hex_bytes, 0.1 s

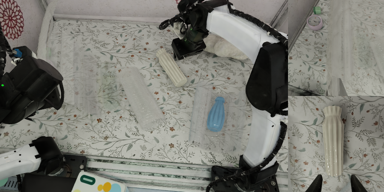R 143 551 518, -12 96 26, 92 1 40, 45. L -264 450 294, -12 73 68, 97 -5 22, 5. Camera 692, 0 85 52, 100 0 0

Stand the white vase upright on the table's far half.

8137F980D8077FA7FD830800800800800800800FFF
